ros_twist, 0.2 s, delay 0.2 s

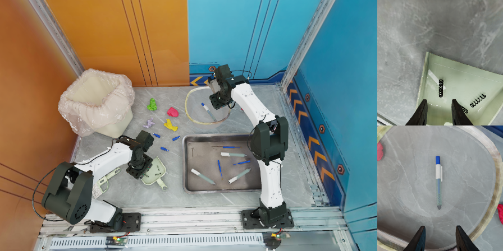R 494 -141 156, 38 14 -91, 44 -89 5, 37. L 201 208 44, -1 1 -100, 82 -57 -1, 30. Camera -120 -8 912, 55 1 -84, -2 -100 -2

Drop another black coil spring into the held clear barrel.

right_twist: {linear: {x: -0.116, y: -0.043, z: -0.027}, angular: {x: -0.29, y: 0.12, z: 0.64}}
right_gripper: {position: 0.038}
left_twist: {linear: {x: 0.000, y: 0.000, z: 0.000}, angular: {x: 0.00, y: 0.00, z: 0.00}}
left_gripper: {position: 0.030}
